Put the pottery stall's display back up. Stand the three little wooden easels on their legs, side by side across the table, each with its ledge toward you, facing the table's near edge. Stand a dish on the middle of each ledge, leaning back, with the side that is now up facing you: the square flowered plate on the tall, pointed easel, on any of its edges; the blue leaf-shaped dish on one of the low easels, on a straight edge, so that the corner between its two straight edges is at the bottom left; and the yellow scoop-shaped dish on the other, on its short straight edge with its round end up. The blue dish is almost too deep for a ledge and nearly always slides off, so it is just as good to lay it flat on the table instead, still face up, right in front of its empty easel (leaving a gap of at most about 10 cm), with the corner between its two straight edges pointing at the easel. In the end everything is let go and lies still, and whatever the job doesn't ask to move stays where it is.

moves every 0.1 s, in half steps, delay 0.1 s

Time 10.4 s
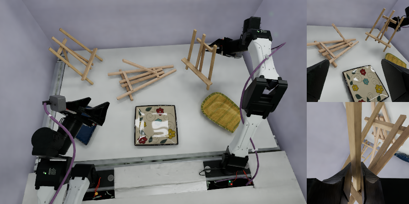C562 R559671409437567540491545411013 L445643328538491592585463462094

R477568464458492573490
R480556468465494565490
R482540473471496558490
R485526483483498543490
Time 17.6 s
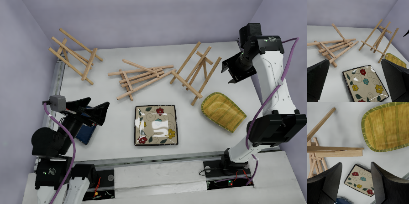C562 R572665366522592533549519415050 L445643328538491592585463462094

R456508523507474414500
R451522542510480421500
R444536554514486425500
R458526551519492441500
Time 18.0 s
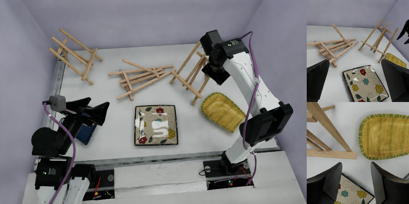C562 R559672369544581538569496427050 L445643328538491592585463462094

R471510544524496454500
R498486530524502470500
R512472521522504480500
R519470516517506485500
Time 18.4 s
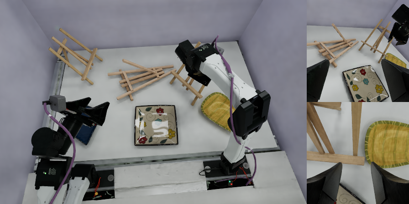C562 R553677373554572543570489430050 L445643328538491592585463462094

R517472511515504489500
R515474509513504489500
R513474509513504491500
R513476509513504491500
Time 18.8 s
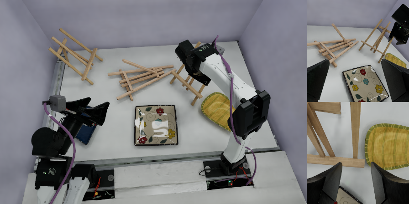C562 R554676373555571544570489429050 L445643328538491592585463462094

R513476509513502491500
R513476509511502491500
R513476507511502491500
R513474507511502491500
